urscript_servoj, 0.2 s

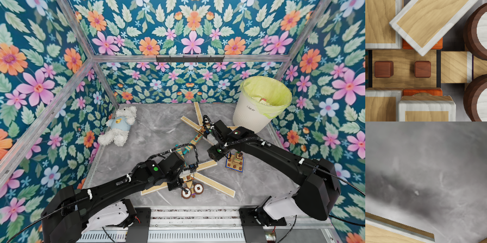R joints 37 89 71 -56 0 -1, 267 -108 131, 19 15 -97, 61 -79 -1, 52. L joints -53 71 43 -36 9 18, 150 69 95, 13 -42 -90, -96 -30 -1, 31. Camera -46 62 799, 62 0 -78, 0 -100 0
servoj([0.6408, 1.5551, 1.2322, -0.9756, -0.0066, -0.0116]) # right
rq_move(110) # right
servoj([-0.9185, 1.2379, 0.7429, -0.6265, 0.1528, 0.3184]) # left
rq_move(167) # left

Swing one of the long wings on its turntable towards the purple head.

servoj([-0.9221, 1.2373, 0.7411, -0.6204, 0.1361, 0.3144]) # left
rq_move(255) # left
